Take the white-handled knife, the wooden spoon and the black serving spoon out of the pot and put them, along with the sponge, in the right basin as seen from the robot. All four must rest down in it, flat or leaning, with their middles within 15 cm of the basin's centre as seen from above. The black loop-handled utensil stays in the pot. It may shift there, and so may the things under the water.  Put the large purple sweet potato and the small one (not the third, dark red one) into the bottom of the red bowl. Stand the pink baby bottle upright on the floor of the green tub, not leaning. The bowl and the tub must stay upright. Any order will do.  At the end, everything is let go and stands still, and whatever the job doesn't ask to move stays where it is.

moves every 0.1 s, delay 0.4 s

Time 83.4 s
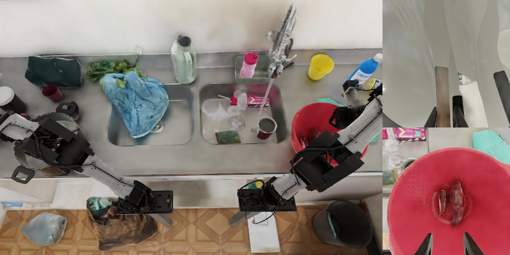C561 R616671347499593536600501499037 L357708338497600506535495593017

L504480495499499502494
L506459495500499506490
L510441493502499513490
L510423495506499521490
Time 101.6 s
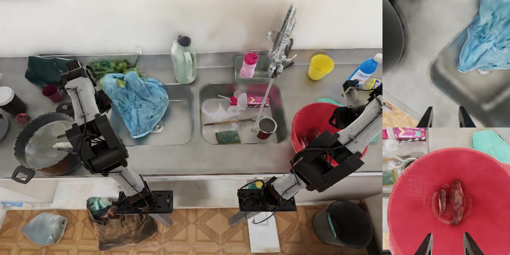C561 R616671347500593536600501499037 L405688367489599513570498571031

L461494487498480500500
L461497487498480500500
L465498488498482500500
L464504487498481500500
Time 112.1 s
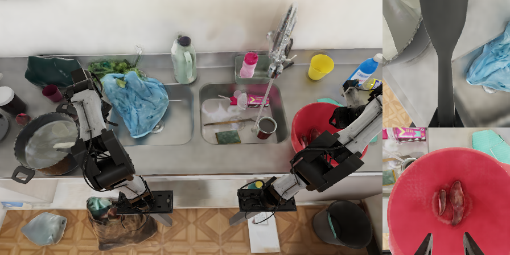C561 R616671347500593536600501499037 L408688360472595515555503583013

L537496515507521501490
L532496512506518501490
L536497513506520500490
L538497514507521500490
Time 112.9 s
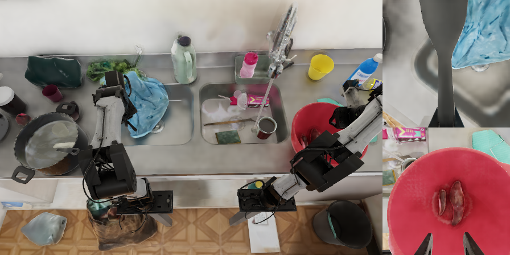C561 R616671347500593536600501499037 L426692365476593526580503561013

L538499513505520498490
L540499515506521498490
L535500514505519498490
L539503514504521498490
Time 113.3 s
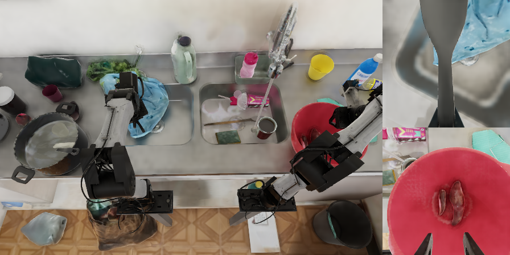C561 R616671347500593536600501499037 L439694368482593532591503542013

L541505515503521498490
L537505513503519498490
L541506513502521497490
L542506514502522497490
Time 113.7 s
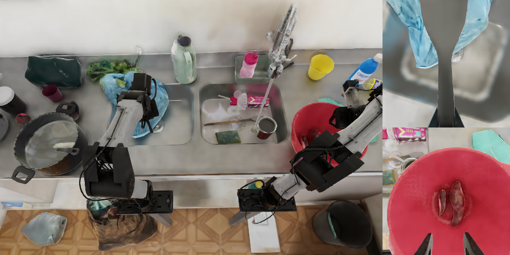C561 R616671347500593536600501499037 L449695371488592537597502526013

L538505514503519497490
L542504515503521497490
L544501518504522497490
L540499517504520497490
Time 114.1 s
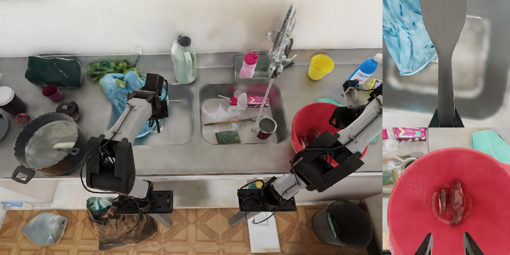C561 R616671347500593536600501499037 L458698374494592538599502510013

L543498519504521496490
L546496521505522495490
L543495520505520495490
L546497520505522495490
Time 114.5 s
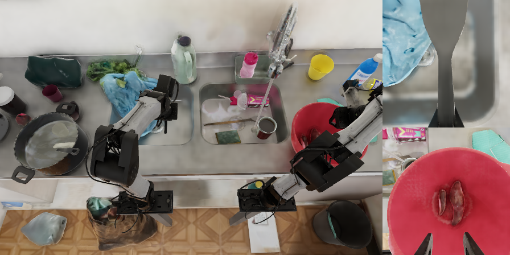C561 R616671347500593536600501499037 L469704376501593536600502492013

L547499519504523496490
L543497519504521496490
L546498518504522495490
L547499517504523495490
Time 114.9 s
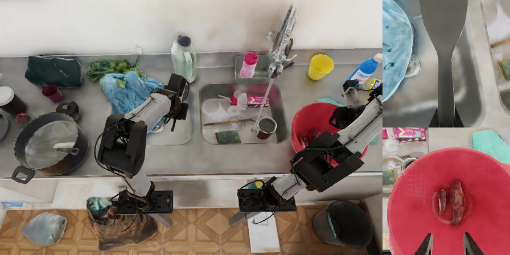C561 R616671347500593536600501499037 L479707379507593535597502474013

L543497516504521495490
L546500516504522495490
L548500516503524495490
L543499516503521495490
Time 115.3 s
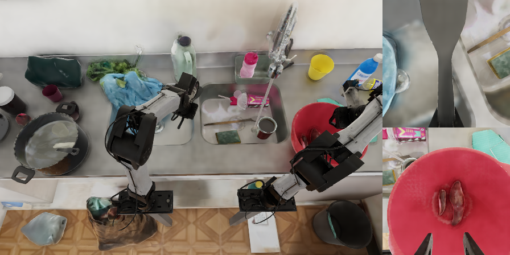C561 R616671347500593536600501499037 L490711383513594533590502457013

L546500515503523494490
L546502513503524494490
L542500512503521494490
L544502511503523494490
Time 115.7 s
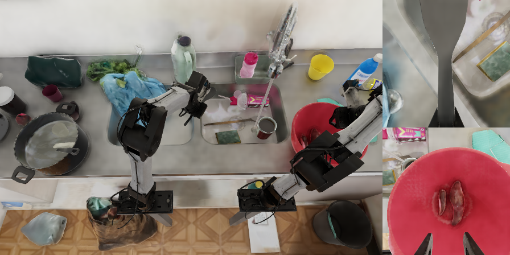C561 R616671347500593536600501499037 L501714386519594530581502441013

L546504512502525494490
L541501511502522494490
L542505509502524493490
L542507506501526493490
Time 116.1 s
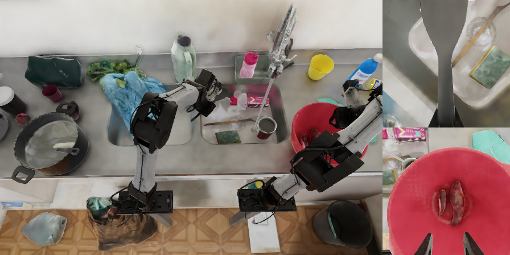C561 R616671347500593536600501499037 L511718390525593526569501428013

L536503506501521493490
L537507506501523492490
L537510504501526492490
L541517508501528490490
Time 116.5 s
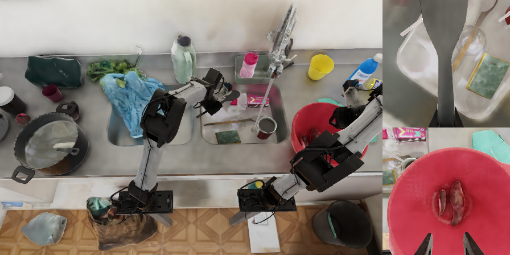C561 R616671347500593536600501499037 L522723395532592521552501415013

L541525505500529490490
L533521500499525491490
L528523497499521491490
L525524497499518491490
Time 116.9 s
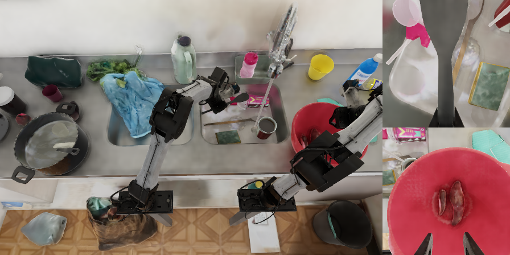C561 R616671347500593536600501499037 L529727398538591517538501407013

L524526499500516491490
L521529499500512492490
L517526497500509492490
L516519498501507492490
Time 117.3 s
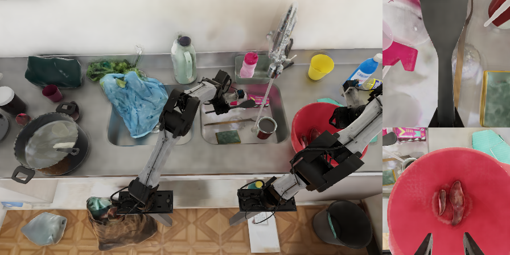C561 R616671347500593536600501499037 L536738400543590508520499402013

L517512500502506492490
L516506500501506492490
L514507498500506493490
L513507498500505493490
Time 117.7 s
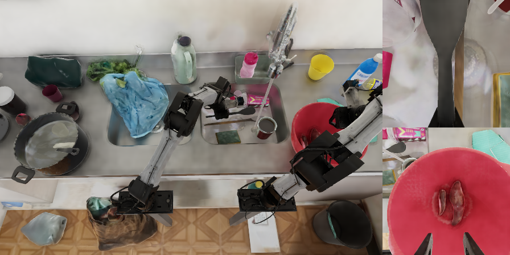C561 R616671347500593536600501499037 L538751400544589504513498401013

L513505499500505493490
L514503500500505493490
L513503499500505493490
L513503499500505493490
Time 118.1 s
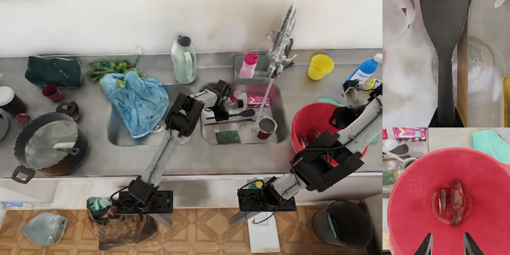C561 R616671347500593536600501499037 L538755400545589504512499401013

L513505498500505493490
L511504497499505494490
L510504496499504495490
L509504495498504495490
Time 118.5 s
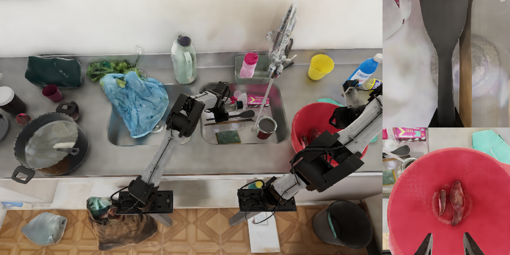C561 R616671347500593536600501499037 L539758401546589505512499401013

L508504494498504496490
L508504494498504496490
L508504494498504496490
L507504494498504496490
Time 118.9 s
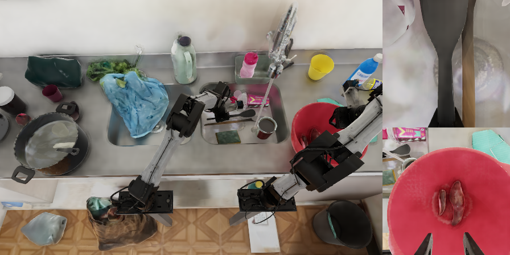C561 R616671347500593536600501499037 L540758402548588506511501401013

L504504494498503498490
L502504494498502499490
L500504495
L499505495
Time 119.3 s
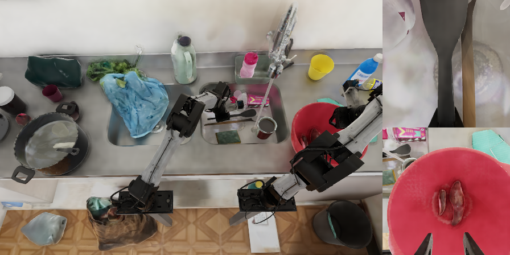C561 R616671347500593536600501499037 L541758402550587505510501400013

L498504496
L498504496
L498504496
L498504497
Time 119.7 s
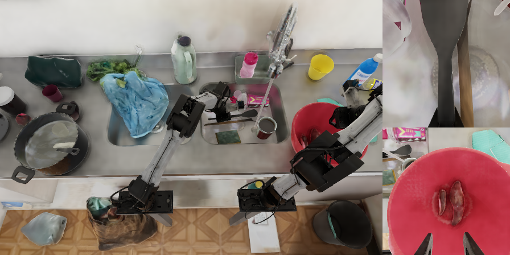C561 R616671347500593536600501499037 L542758401552585504508500400013

L498504497
L498504497
L498504497
L498504498
L498503498
L498503498
L498504498
L498503498
L498503498
L498503498
L499503498
L499503498
L499503498499500501525
L499503498499500501525
L498503499499500501519
L495504503
L495504503
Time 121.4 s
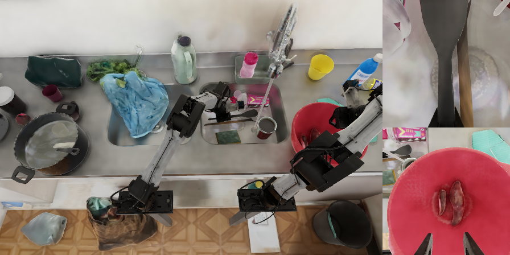C561 R616671347500593536600501499037 L542758401552585504507500400015

L495504503
L493482502501497502500
L492460502501496502500
L481444500501489503500
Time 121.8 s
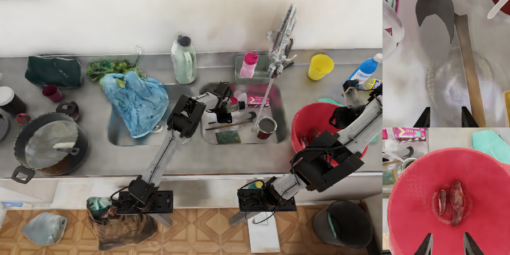C561 R616671347500593536600501499037 L543758400553585502506498400036

L473429500501481504500
L482430510504483501500
L498433524509488496500
L496429529512484494500
L482425521511479496500
